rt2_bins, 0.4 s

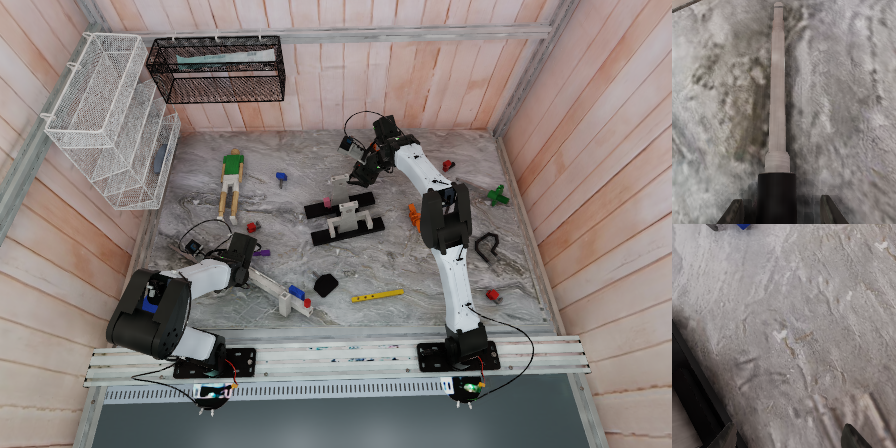R 531 -65 69, 22 60 -77, 91 -41 -6, 58. L 251 351 14, 38 62 -69, 84 -54 -2, 42. Camera -148 -5 966, 49 0 -87, -2 -100 -1

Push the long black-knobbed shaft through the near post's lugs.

0 127 127 130 127 129 126 94 127 126 128 126 130 125 255
